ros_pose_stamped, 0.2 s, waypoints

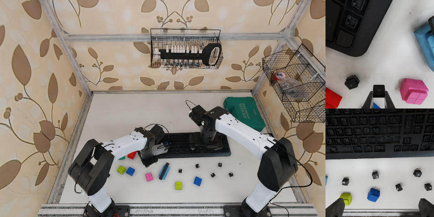R 260 -131 133, -1 0 -100, 0 -100 0, 94. L 224 135 48, -1 1 -100, -86 -51 0, 14. Camera -123 52 905, 63 1 -78, 0 -100 -1
right_pose: {position: {x: 0.2597, y: -0.1307, z: 0.1329}, orientation: {x: -1.000, y: 0.001, z: 0.006, w: 0.000}}
right_gripper: {position: 0.0942}
left_pose: {position: {x: 0.2242, y: 0.1353, z: 0.0479}, orientation: {x: -0.869, y: 0.496, z: 0.008, w: 0.003}}
left_gripper: {position: 0.0141}

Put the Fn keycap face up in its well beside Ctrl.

right_pose: {position: {x: 0.2598, y: -0.1307, z: 0.1330}, orientation: {x: -1.000, y: 0.001, z: 0.006, w: 0.001}}
left_pose: {position: {x: 0.2240, y: 0.1359, z: 0.0479}, orientation: {x: -0.868, y: 0.496, z: 0.008, w: 0.004}}
left_gripper: {position: 0.0000}
